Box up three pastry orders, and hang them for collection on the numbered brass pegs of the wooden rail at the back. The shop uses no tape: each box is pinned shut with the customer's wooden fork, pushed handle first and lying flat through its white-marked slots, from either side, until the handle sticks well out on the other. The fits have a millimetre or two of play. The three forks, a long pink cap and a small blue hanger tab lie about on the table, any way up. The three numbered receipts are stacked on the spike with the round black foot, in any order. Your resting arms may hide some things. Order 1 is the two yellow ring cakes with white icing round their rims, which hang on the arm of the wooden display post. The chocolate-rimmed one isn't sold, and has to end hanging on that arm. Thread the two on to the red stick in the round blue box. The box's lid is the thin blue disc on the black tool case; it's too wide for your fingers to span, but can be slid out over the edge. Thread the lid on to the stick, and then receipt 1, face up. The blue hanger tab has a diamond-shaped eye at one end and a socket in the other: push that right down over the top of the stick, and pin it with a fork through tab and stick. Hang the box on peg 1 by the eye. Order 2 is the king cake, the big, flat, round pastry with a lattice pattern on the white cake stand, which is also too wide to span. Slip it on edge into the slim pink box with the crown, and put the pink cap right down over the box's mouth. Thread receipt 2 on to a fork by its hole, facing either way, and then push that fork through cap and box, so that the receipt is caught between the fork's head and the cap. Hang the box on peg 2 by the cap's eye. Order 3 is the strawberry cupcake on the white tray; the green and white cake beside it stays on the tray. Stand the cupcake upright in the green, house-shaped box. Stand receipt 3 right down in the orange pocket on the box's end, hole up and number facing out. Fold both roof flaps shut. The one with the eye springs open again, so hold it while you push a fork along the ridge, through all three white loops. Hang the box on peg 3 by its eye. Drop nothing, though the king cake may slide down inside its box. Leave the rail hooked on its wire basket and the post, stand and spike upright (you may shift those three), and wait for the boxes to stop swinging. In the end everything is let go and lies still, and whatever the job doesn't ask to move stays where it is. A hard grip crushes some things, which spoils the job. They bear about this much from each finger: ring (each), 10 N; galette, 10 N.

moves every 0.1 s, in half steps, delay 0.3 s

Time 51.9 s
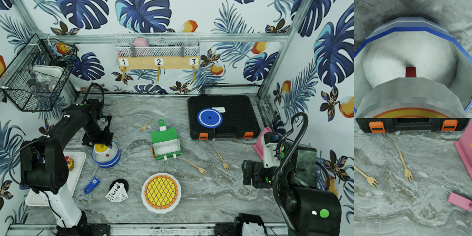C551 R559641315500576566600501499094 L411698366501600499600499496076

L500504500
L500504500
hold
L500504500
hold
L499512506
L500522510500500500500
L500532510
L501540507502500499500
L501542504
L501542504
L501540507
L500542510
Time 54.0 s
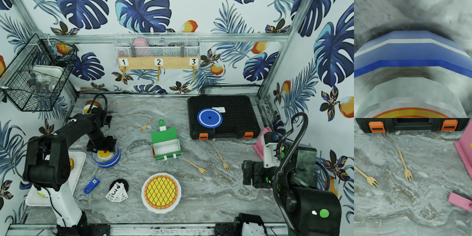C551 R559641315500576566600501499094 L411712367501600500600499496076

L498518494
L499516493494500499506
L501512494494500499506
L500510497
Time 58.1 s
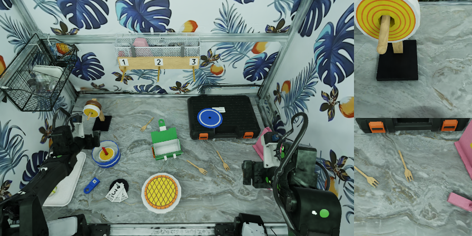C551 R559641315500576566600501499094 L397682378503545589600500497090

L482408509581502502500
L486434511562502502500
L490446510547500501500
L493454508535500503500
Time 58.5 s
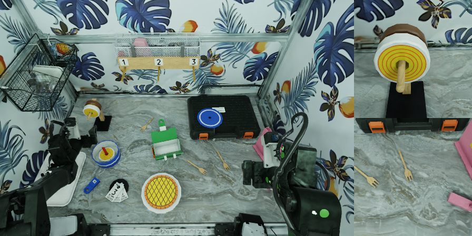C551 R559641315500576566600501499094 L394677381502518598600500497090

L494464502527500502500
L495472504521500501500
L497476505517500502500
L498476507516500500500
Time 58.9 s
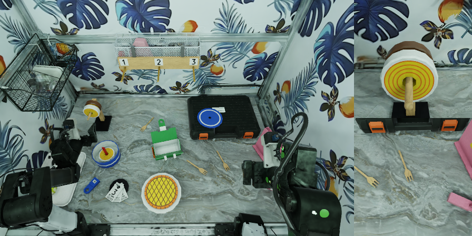C551 R559641315500576566600501499094 L392677384502507600600500498090

L499472508514500502500
L500468510516500500500
L500466510516500500500
L500470510514500502500
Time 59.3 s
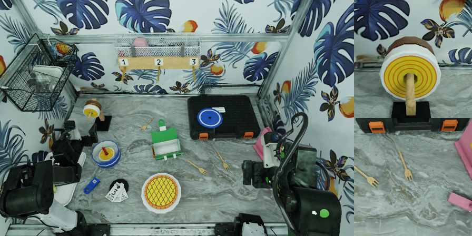C551 R559641315500576566600501499094 L392679386502507600600500498090

L499468506514500502500
L500466503514500502500
L500464500515500503500
L502464499515500503500
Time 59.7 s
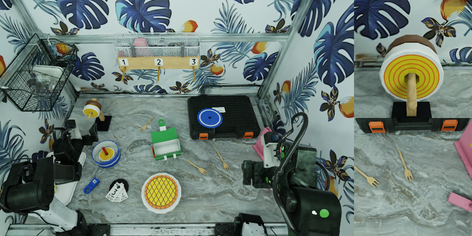C551 R559641315500576566600501499094 L391680387502508600600499498090

L502466499514500502500
L500464500515500503500
L502468499514500502500
L502474499511500501500
L502484499507500499500
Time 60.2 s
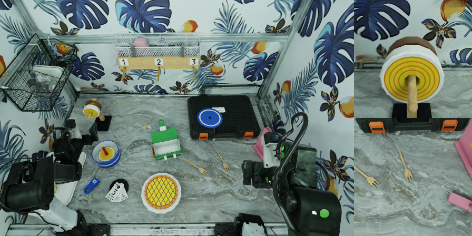C551 R559641315500576566600501499094 L391679387502506600600500498090

L502492499
hold
hold
hold
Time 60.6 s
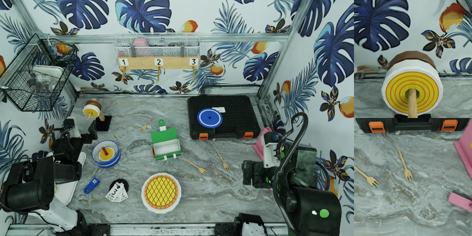C551 R559641315500576566600501499094 L391676387502500600600501498090

hold
L500502510
L497502522501498502500
L499512544
L497526561
L498534565496498501496
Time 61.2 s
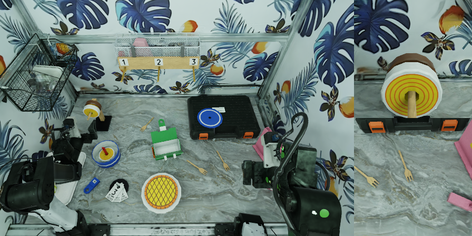C551 R559641315500576566600501499094 L392675388503499600600500497090

L495528558
L495518545
L496520537
L495522529
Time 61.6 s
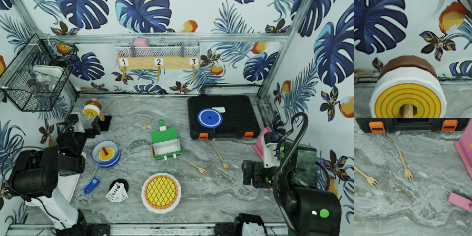C551 R559641315500576566600501499094 L393678398504500600600500496088

L495520527
L493516521
L495514519
L495516519
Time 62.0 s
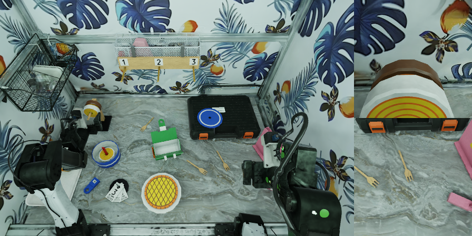C551 R559641315500576566600501499094 L393680403504500600600500496088

L495518519
L494518515
L494516512
L496514511
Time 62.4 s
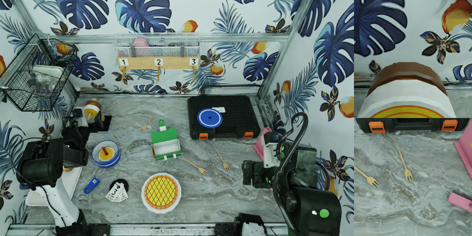C551 R559641315500576566600501499094 L393681406504500600600500496088

L496512511
L496514508
L494514505
L494516505
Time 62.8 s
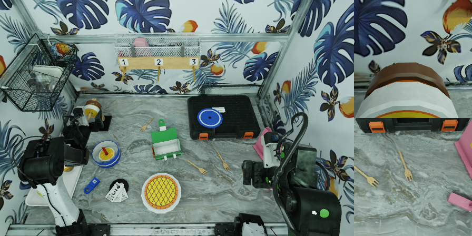C551 R559641315500576566600501499094 L393681407504500600600500496088

L495516504
L495516504
L495514504
L497506502
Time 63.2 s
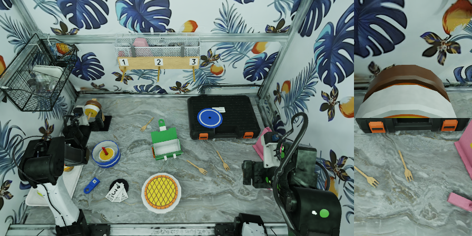C551 R559641315500576566600501499094 L393681407503500600600500497088

hold
hold
hold
hold
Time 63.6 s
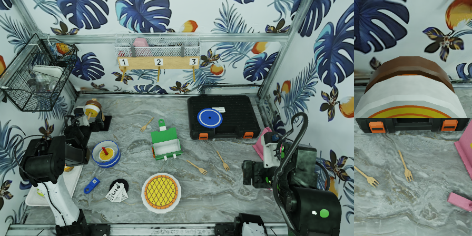C551 R559641315500576566600501499094 L392683408502501600600500498088

L500500500500502500495
L500500500500502500495
L500500500500502500495
L500500500500500500495
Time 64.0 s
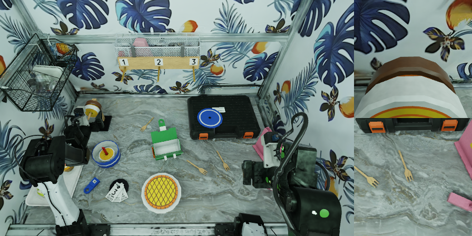C551 R559641315500576566600501499094 L392683408502501600600501498086

L500500500500500500495
L500500500500500500495
L500500500500502500495
hold
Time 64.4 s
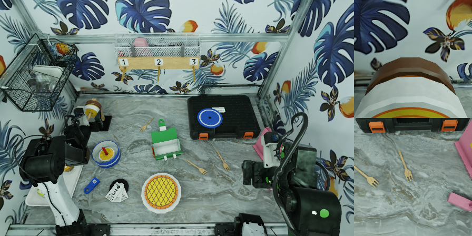C551 R559641315500576566600501499094 L392683408502501600600501498079

hold
hold
L503500498
L502500496
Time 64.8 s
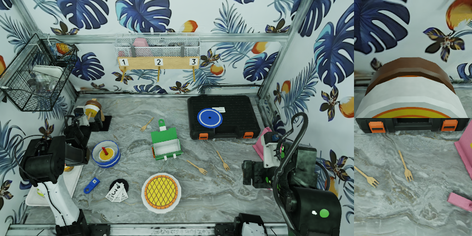C551 R559641315500576566600501499094 L392683408502501600600501498076

L502496493
L501494489
L503492488
L504490486
L503490488
L502490486
L503490488
L502490486
L502490486
L502490486
L501490489
L499492496
L499492498
L497494500
L497494500
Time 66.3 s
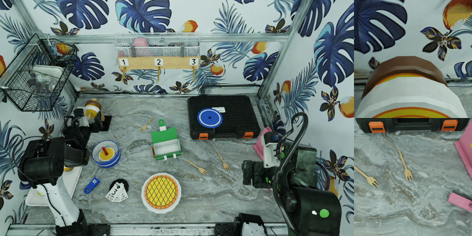C551 R559641315500576566600501499094 L393682406503501600600501497076

L497494500
L497496500
L497496500
hold
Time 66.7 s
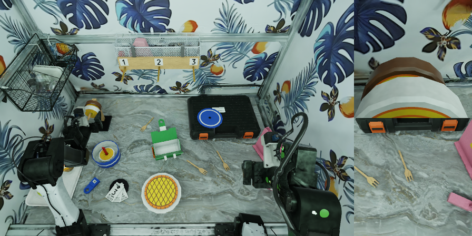C551 R559641315500576566600501499094 L393682406503501600600501497076

hold
L498494491
L496488482506500501500
L496488470
L500490462
L502488458
L505484458506502501500
L505484458506504501500
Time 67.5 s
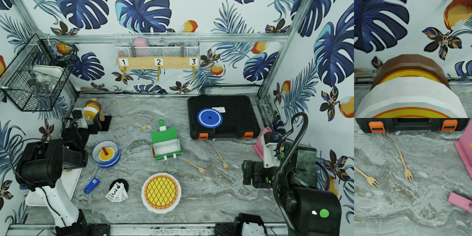C551 R559641315500576566600501499094 L392682402502502600600501498076

L505486458506504501500
L504488453506504501500
L504490451
L505494445500504500500
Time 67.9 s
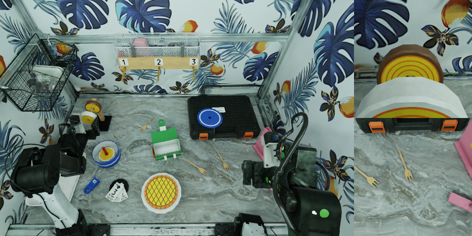C551 R559641315500576566600501499094 L392681394503501600600501497076

L505496442497504500500
L504508453480502498500
L504528466463500496500
L509526475451500496500
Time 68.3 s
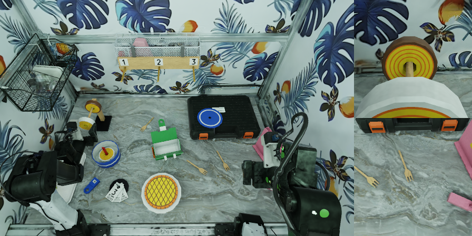C551 R559641315500576566600501499094 L392680385503501600600501497076

L513528477442498497500
L517534479436498500500
L519542480433500502500
L523560474427500501500
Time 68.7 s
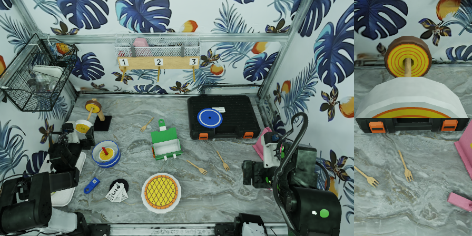C551 R559641315500576566600501499094 L393676379503513599600500497076

L522570470424498501500
L522566467424498501500
L523558464427498501500
L523548464428498503500
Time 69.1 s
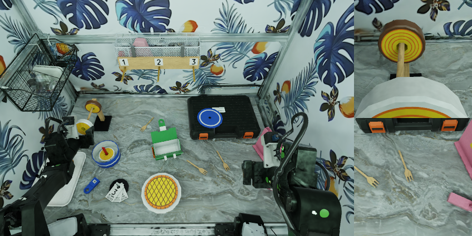C551 R559641315500576566600501499094 L396676377503538592600500497076

L521548463428498503500
L521550463427498501500
L521550458426498503500
L522546457428498503500
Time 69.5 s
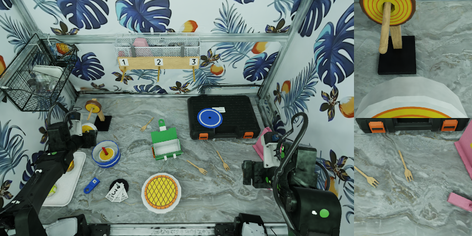C551 R559641315500576566600501499094 L400678374503562578600500496076

L522542454428498503500
L521540453428498503500
L521536453428498503500
L521534453427496504500
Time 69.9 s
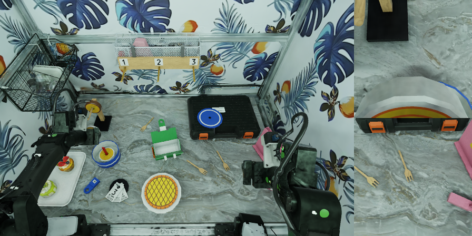C551 R559641315500576566600501499094 L403680371503582557600499495076

L522532450427496504500
L522530450427498504500
L520530448428498506500
L518532465444498506500
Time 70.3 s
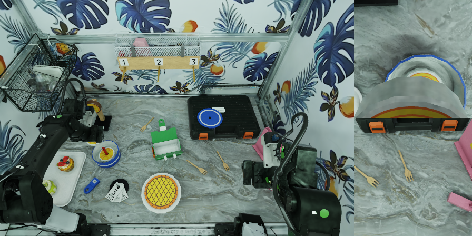C551 R559641315500576566600501499094 L407682369503595532600498495076

L514534476458498505500
L510534487471498505500
L505526491478498505500
L507526492482500504500
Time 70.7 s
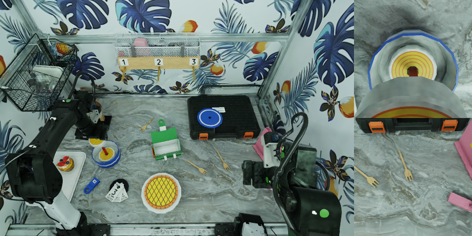C551 R559641315500576566600501499094 L410685368503599510600497495076

L505528491484500505500
L505532491484500505500
L505538491484500505500
L504540486482500504500
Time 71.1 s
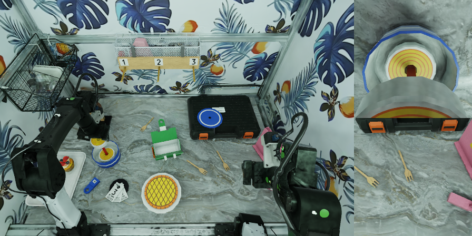C551 R559641315500576566600501499094 L410686368503600507600497495076

L502540480481500505500
L503538478481500505500
L504534479481500505500
L504530482482500504500
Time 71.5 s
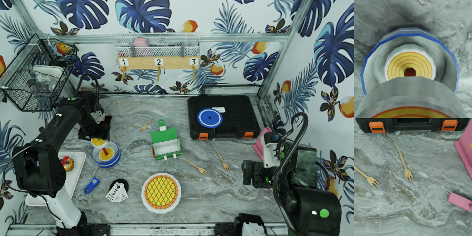C551 R559641315500576566600501499094 L410688369503600507600497495076

L504528482482500504500
L504528482482500504500
L504528482482500504500
L502524483484498505500
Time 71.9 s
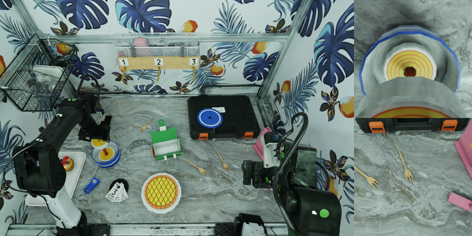C551 R559641315500576566600501499094 L410688368503600506600497495076

L499514486488498504500
L499504488494498502500
L498498494
L499496498
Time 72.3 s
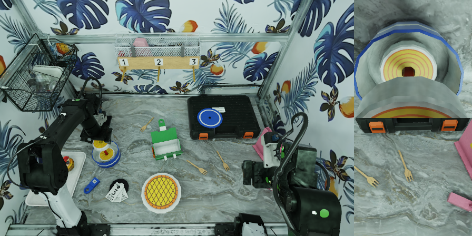C551 R559641315500576566600501499094 L411692367502600500600498495076

hold
hold
hold
hold
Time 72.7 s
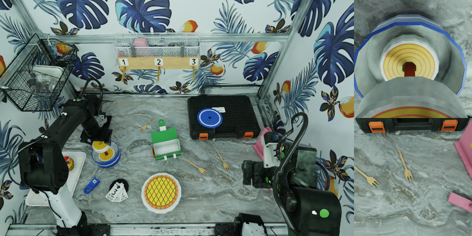C551 R559641315500576566600501499094 L411692366501600498600499495076

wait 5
L501500504
L501504507503500500500
L501508507
L499514506
L498516501
L499518496
L498516494
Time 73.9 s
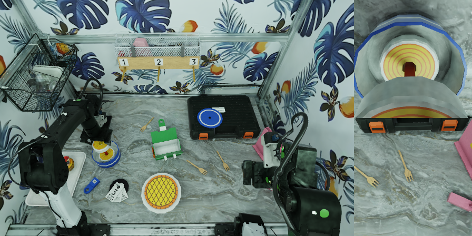C551 R559641315500576566600501499094 L411692367501600499600499495076

L498510497
L499506498
L499504498
L500504497
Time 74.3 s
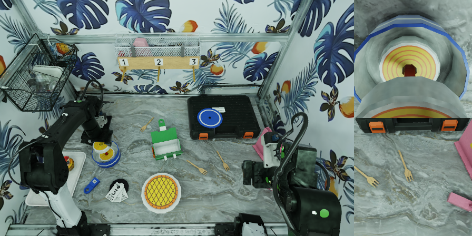C551 R559641315500576566600501499094 L411694366501600498600499495076

L499504496
L500502497
L499500498
hold
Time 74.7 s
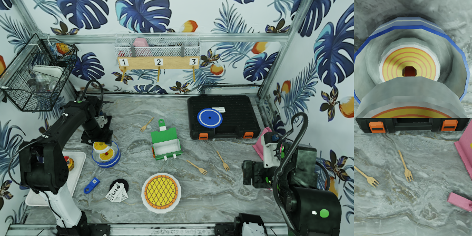C551 R559641315500576566600501499094 L411695366501600499600499495076

L500496500
L500494500
L500494500
hold
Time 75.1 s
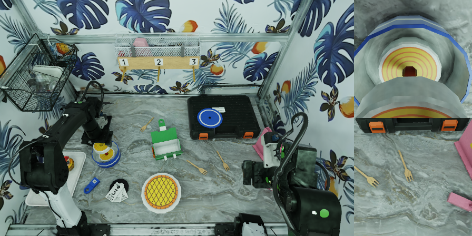C551 R559641315500576566600501499094 L411695366501600499600499495076

hold
hold
hold
L500504503
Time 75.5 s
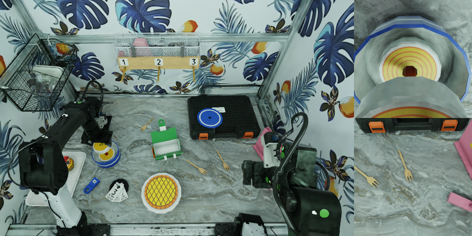C551 R559641315500576566600501499094 L411695366501600499600499495076

L499506506
L501512504
L501516504
L500522503
L500526503
L500522500
L502520499
L499516498
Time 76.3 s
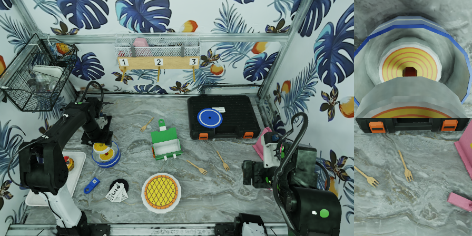C551 R559641315500576566600501499094 L411696366501600499600499495076

L500512500
L500506503
L501506502
L500506500
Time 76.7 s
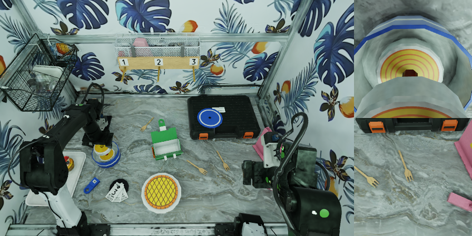C551 R559641315500576566600501499094 L411698366501600499600499495076

L500506500
L500506500
L500504500
hold
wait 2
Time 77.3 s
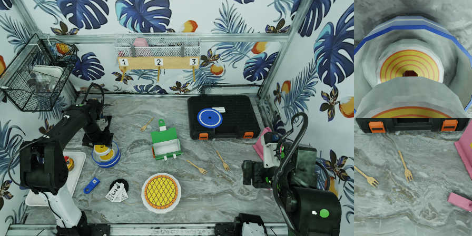C551 R559641315500576566600501499094 L411698366501600499600499495076

L499510506
L500518513503502500500
L501530512
L501544507
L499548506
L501546507
L502540509
L501536507
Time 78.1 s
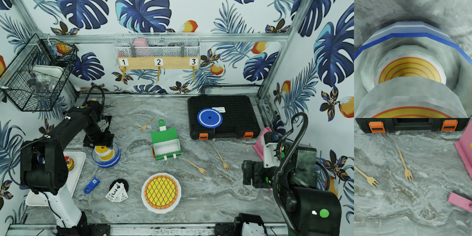C551 R559641315500576566600501499094 L411702366501600501600499495076

L501532504
L500532503497500500500
L500532500
L500530497494500499500
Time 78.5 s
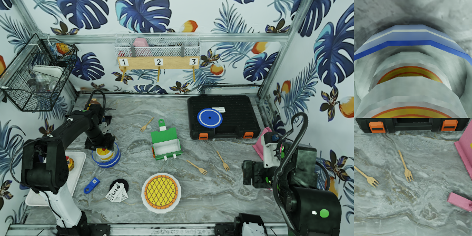C551 R559641315500576566600501499094 L411706367501600502600499495076

L501528494493500501500
L501522494493500501506
L500518497494500499506
L500516497
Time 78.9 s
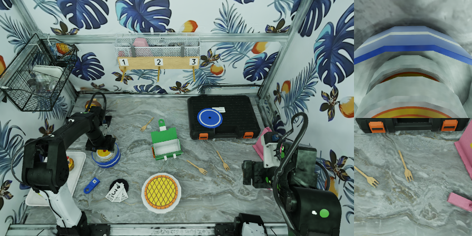C551 R559641315500576566600501499094 L411709366501600501600499495076

L500516497
L500516497
L500516497494502499500
L502514496
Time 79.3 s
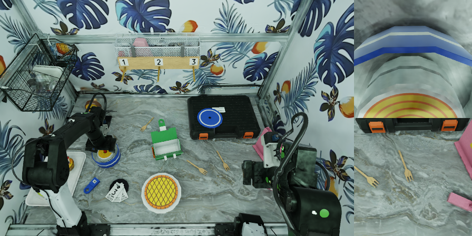C551 R559641315500576566600501499094 L411709366501600501600499495081

L502508496
hold
hold
hold
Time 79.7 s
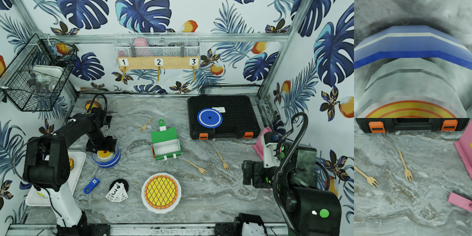C551 R559641315500576566600501499094 L410711366501600499600499495081

hold
hold
R494500531507488499460 L501488494497500500500
R486500560517476499460 L500476490
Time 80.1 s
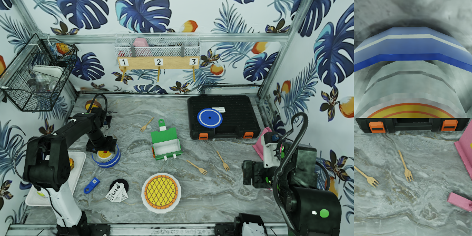C551 R559641315500576566600501499094 L410711366501600499600499495081

R484500564517474499460 L500472490496498501500
R491504576518476501460 L498460491496498501500
R499506585518476501460 L498446494496498501500
R503514592520478502473 L498440494
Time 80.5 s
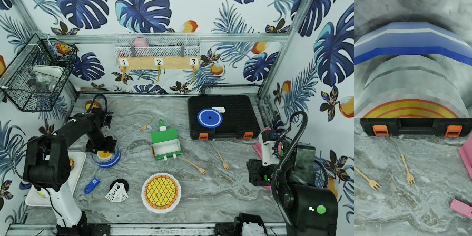C551 R558642319496574567600500506046 L410711364501600496600499495081

R500520597520474502490 L499436496
R496520598520472502500 L500434497
R496518598521472501500 L500428503506500501500
R497506571518478501500 L500440503506498501500
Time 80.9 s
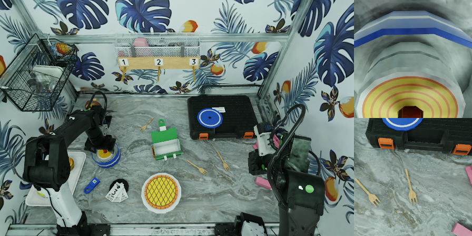C551 R559647331489570570599502514000 L410706364500600493600499495081

R499506570518478501500 L500446500506498501500
R497510574520476502500 L500446503507498499500
R496520582518474504500 L501442507510498500500
R495526588518472504500 L500444510512498499500
